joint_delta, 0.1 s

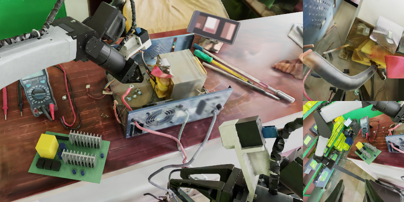R joints 120 64 48 -37 64 84, 6 -109 238, 64 68 -36, 47 -71 -53, 34. L joints -50 154 141 -41 24 4, 362 -136 63, 3 -67 -74, -88 -37 30, 22. Camera -81 3 573, 55 -25 -80, -26 -96 12

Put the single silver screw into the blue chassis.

R500500500500500500501 L497439480454447453499
